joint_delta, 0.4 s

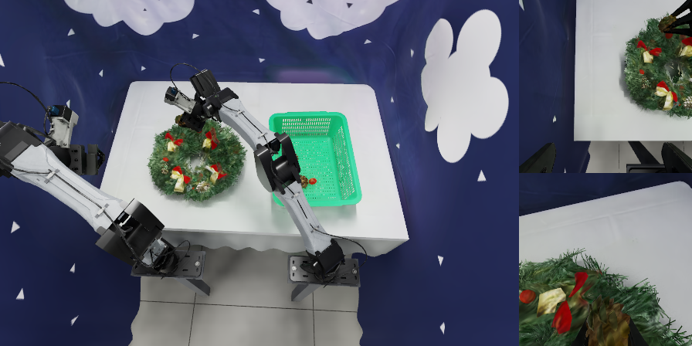R joints 40 146 138 -42 -28 -27, 438 231 123, 14 72 -68, 97 -22 -4, 25. L joints 61 76 95 -92 29 57, 186 397 307, 55 -1 -83, 0 -100 1, 92. Camera -171 -43 953, 46 2 -89, 4 -100 1

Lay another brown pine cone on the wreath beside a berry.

R502491497501520505475
